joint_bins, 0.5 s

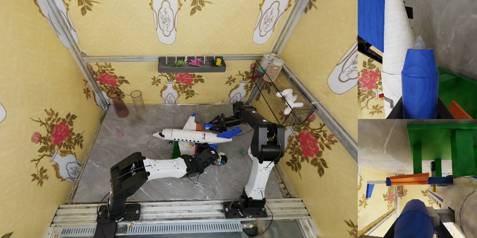R joints -4 118 91 -58 -61 98, 412 -186 152, 11 87 -48, -99 14 3, 43. L joints -69 112 73 0 -37 56, 275 -136 144, 80 -37 -48, -49 7 -87, 36. Camera -109 17 849, 64 -1 -77, -2 -100 0

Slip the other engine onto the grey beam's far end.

129 128 127 129 127 129 79 128 128 128 128 128 128 59
